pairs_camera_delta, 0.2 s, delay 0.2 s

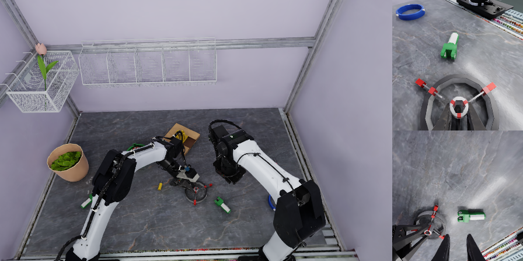R 117 179 829, 4 58 81, 69 57 -44, 22. L -7 240 912, 70 71 9, -59 64 -49, 20. Camera 888, -1 -63 -78

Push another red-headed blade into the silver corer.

R: position x=-46 y=+7 z=+75 rotation rx=-14.7 ry=-6.2 rz=+29.3 grip=+1 | L: position x=+0 y=+0 z=+0 grip=-20
